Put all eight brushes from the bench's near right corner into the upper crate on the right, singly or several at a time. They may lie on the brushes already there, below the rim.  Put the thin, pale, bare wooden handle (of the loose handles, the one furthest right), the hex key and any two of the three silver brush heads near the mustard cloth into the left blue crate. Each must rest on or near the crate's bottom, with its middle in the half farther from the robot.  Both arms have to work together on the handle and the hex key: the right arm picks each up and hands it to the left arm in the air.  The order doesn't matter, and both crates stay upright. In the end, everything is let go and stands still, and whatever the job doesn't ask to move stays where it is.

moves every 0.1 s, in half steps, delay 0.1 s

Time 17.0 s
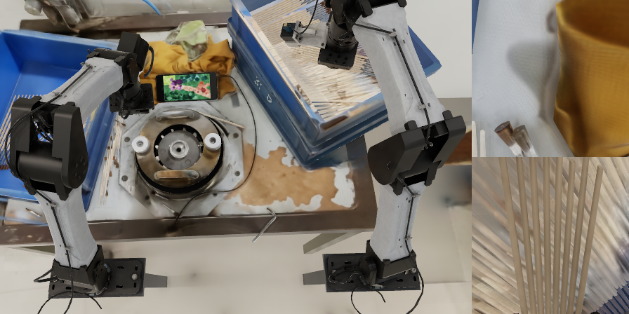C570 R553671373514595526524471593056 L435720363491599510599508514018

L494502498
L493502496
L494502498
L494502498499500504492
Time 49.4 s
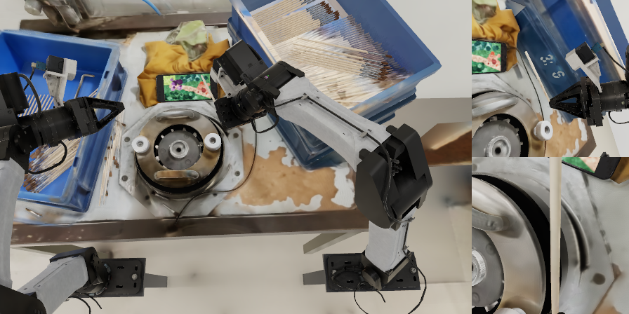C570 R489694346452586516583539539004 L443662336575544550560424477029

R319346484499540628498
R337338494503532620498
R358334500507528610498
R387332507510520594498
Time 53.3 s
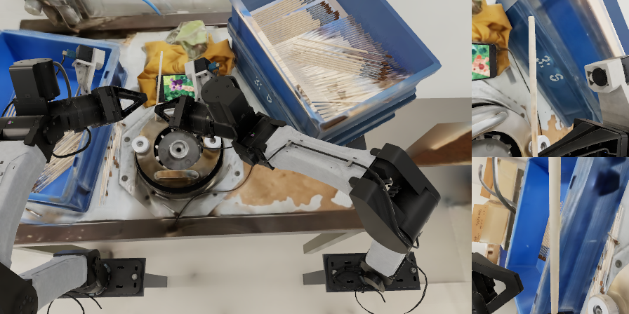C570 R458673342412534534542589520004 L454666345576545546560424476029

L520518541504492498500
L516514530504492498500
L514514523503494500500
L511516518
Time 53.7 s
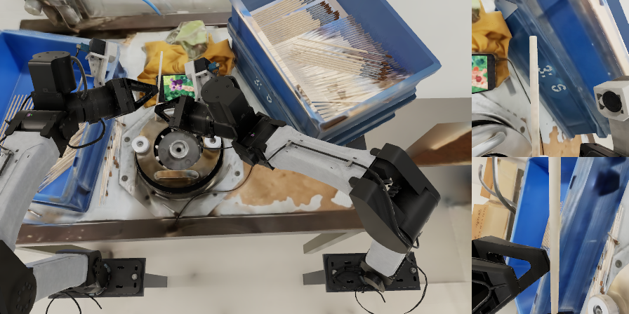C570 R458673342412534534542589520004 L458668350576544548560424475029

L507516517
L505514515
L505514512
L502512510
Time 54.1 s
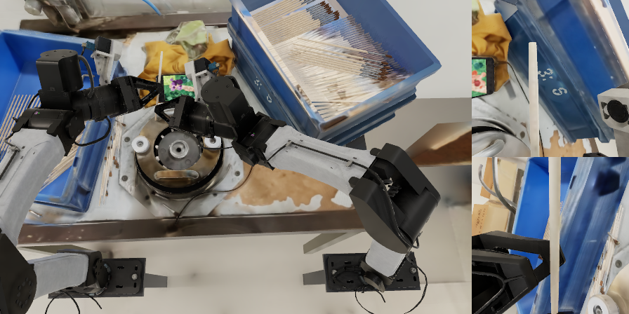C570 R458673342412534534542589520004 L460669351576544548560424476029

L499510507
L498510506501496499472
L497510503501496499472
L501508501501498499490
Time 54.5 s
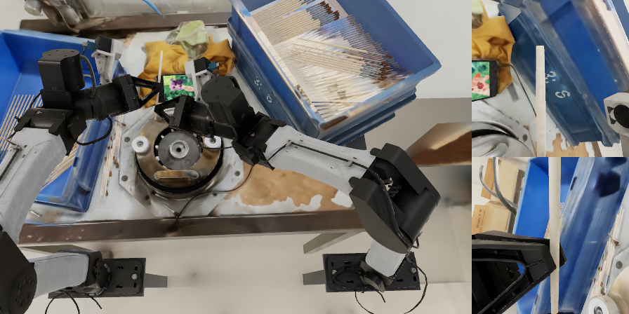C570 R458672342412533534542589520004 L459670353574545550562425476005

L504500498
L504498498
L504498498
L504498498
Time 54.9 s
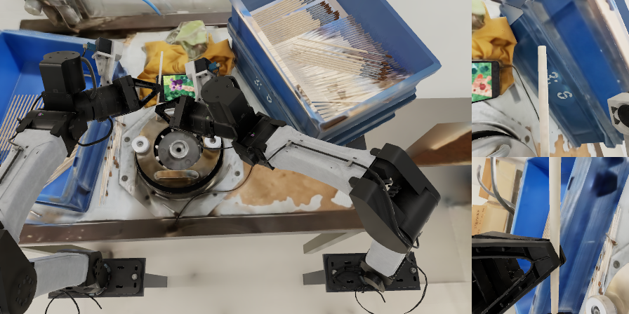C570 R458673342413534534542588520004 L459671353574544550561425476005

L503498497
L503496497
L503498497
L501498499
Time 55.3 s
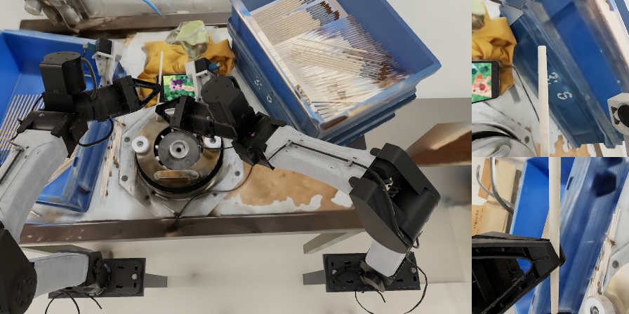C570 R458673342413534534542588520005 L459671353574544550561424477005

L501496499
L501496499
hold
L501496499
L501496499
hold
L501496499
L501498499
R499498499500498503518 L501496499
R500498500499498501518 L503498497
R501498499500498500513
R504504498 L492498503
R506504500 L488500505
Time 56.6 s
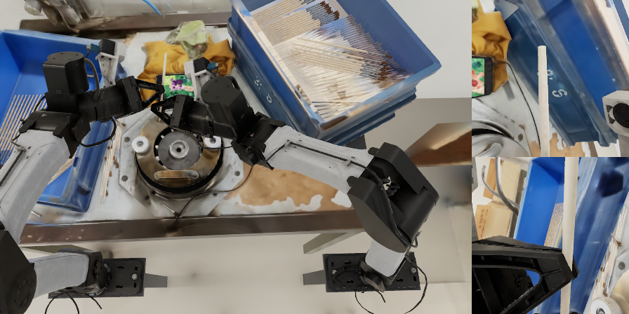C570 R457672342412532534540589521020 L461671352576544549559423477005

R506504500 L490500505
R521500494498500496514 L493502505
R538494488498500496514 L495500503
R555490480501490487521 L474504509498492506496
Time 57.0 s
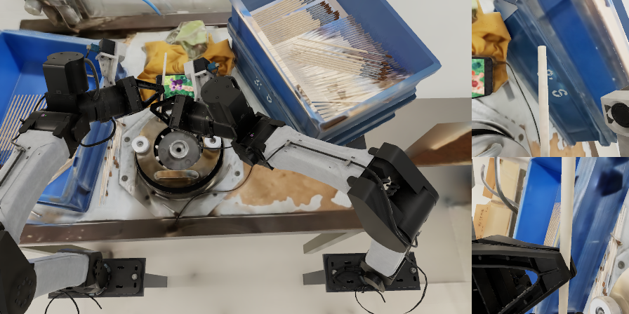C570 R459674340412534532542589519036 L461671352575544549560424476005

R568478472503478479514 L457508513492484506496
R579470471509452457521 L417514525482466514496
R588478463509430436514 L387522534473452519496
R591486452509410423507 L359532541466440523496
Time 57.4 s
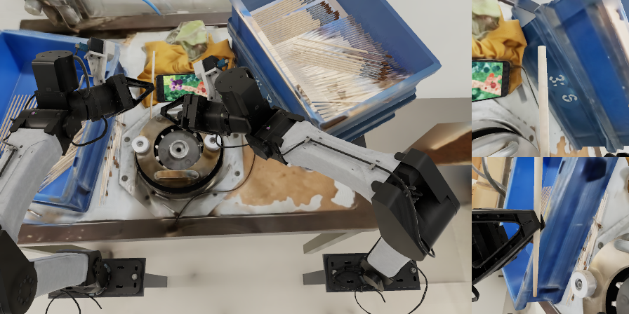C570 R469666341414548518552579533060 L448670356565550557566426491005

R601508431506400415500 L344544544458434527496
R604558419496402411500 L337564543451432529496
R611582411487408409500 L334578540446430527496
R607568418485424423500 L334586537445430529496
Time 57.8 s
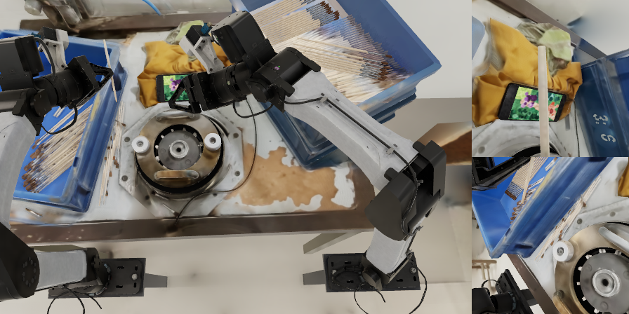C570 R475665338431573494556558559060 L424673364537567564573436525005

R597542426486438440500 L335588536445432529496
R581526436486460458500 L336592537447432533496
R562520451488476471500 L336600537447434536496
R546518466489488479500 L345608536449438540496
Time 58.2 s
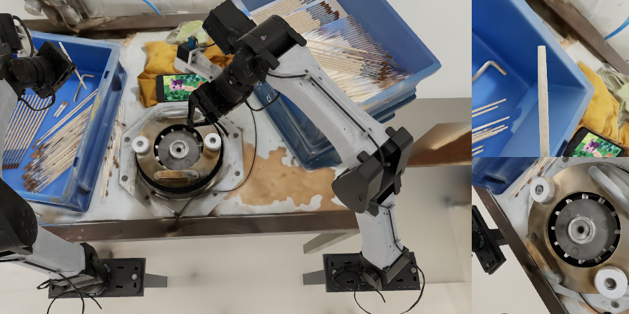C570 R483668332446582480552551569060 L403681372511582557569453554005

R531514480493494486500 L352614537452442543496
R525510487494496489500 L376612529457450542496
R521508492494498492500 L394608521461458541496
R518506492494498492500 L418596508468466533496
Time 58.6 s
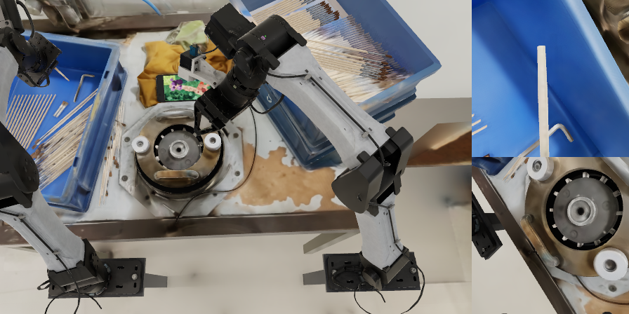C570 R486669330451584477552550569060 L383697382482590539561479576005

R511504496 L436586502475474528496
R504504498 L456576496481480521496
L468570493485484516496
L479560497489488512496
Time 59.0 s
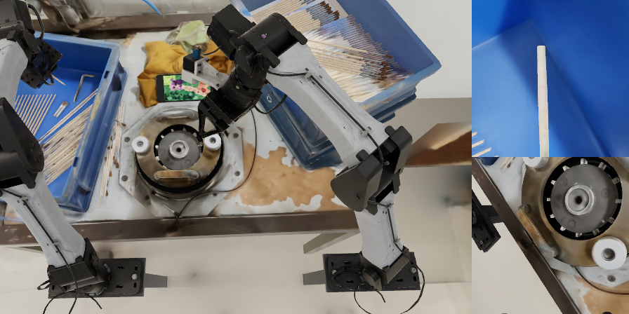C570 R487669329453585475553550569060 L378705383473591532558489581005

L484558497492490509496
L487556494493490507496
L490558491492490506496
L492558488490492505496
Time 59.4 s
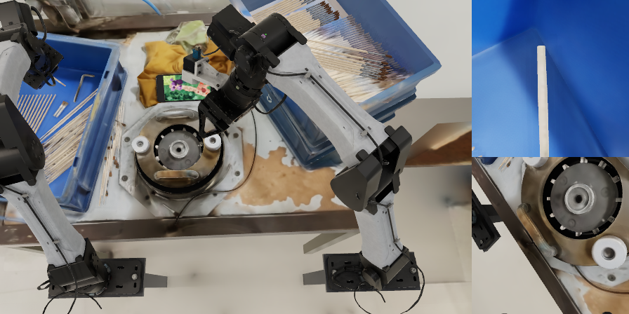C570 R487669329453585475553550569060 L377707384472590533557489581005

L492556488490492505496
L493552486490492505496
L495550485488492505496
L495548485488492505496
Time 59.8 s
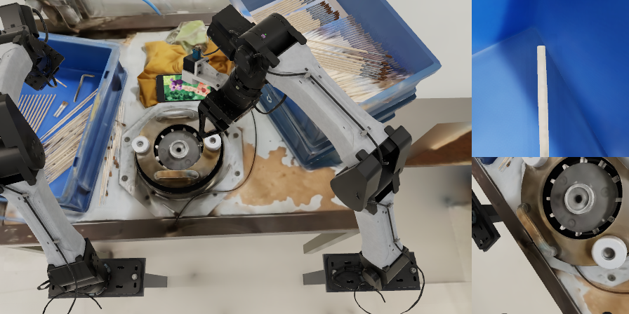C570 R487669329453585475553550569060 L377708384471590533557488581005

L495548485488492505496
L492546485489492504496
L493540486489492504496
L496526489493494502496
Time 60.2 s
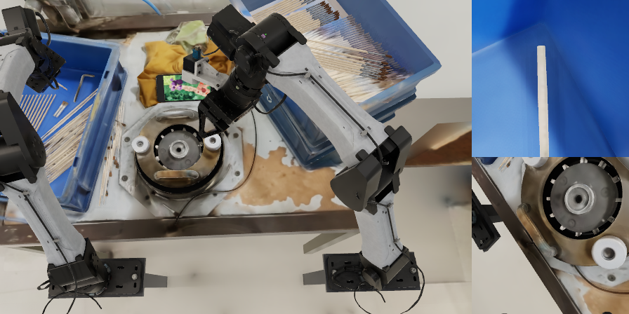C570 R487669329453585475553550569060 L376713383470591529555492583005

L500508494
hold
L501496499
L503496500
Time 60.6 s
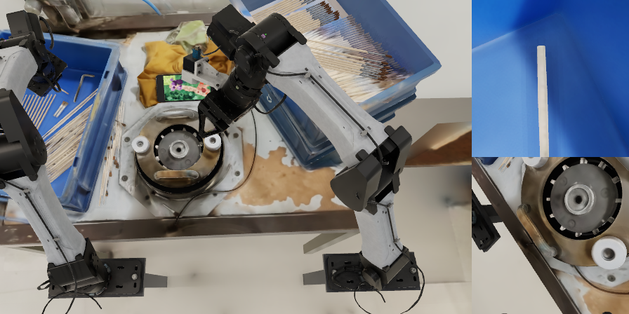C570 R487669330453585475553550569060 L375714382468591527554494584005

L503496500
L501494501
L501494501
L501494501
L501496501
L501496501
L501496501
L501496501500502500515
L501496501500502500515
L501496501500502500512
L501496501
